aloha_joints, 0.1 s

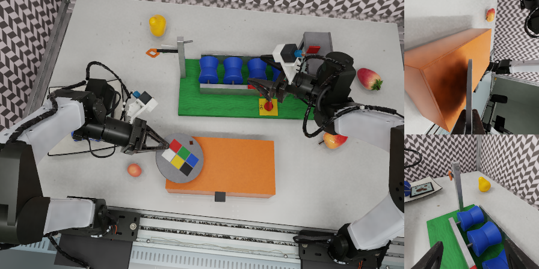R joints 15 106 50 38 -49 -15, 407 -61 155, 40 89 -20, 91 -41 1, 70. L joints 1 83 40 -55 64 10, 189 155 127, -6 -90 -42, -4 -42 91, 5. Camera -11 50 799, 33 2 -94, 10 -99 1
[0.015, 1.455, 0.692, -0.958, 1.113, 0.171, 0.06, 0.267, 1.857, 0.875, 0.656, -0.859, -0.263, 0.76]

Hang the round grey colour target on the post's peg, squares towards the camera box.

[0.018, 1.429, 0.719, -1.021, 1.118, 0.163, 0.00, 0.267, 1.857, 0.875, 0.656, -0.859, -0.263, 0.76]
